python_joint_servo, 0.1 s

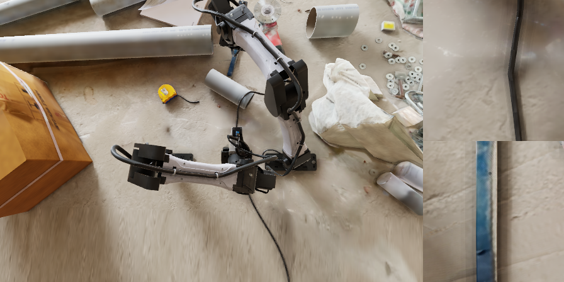R joints 31 130 119 -63 19 44, 464 -36 118, 40 -13 -91, -28 -96 2, 56. L joints -98 98 70 -72 -34 -102, 53 -25 115, 57 5 -82, 2 -100 -4, 43. Camera -10 -12 849, 12 10 -99, 1 -100 -10
right.servo_j([0.537, 2.265, 2.082, -1.105, 0.336, 0.766])
right.gripper.move(0.056)
left.servo_j([-1.718, 1.707, 1.227, -1.263, -0.586, -1.775])
left.gripper.move(0.043)

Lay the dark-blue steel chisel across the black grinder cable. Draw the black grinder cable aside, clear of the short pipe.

right.servo_j([0.550, 2.278, 2.106, -1.095, 0.365, 0.779])
right.gripper.move(0.055)
left.servo_j([-1.724, 1.713, 1.249, -1.255, -0.608, -1.786])
left.gripper.move(0.042)
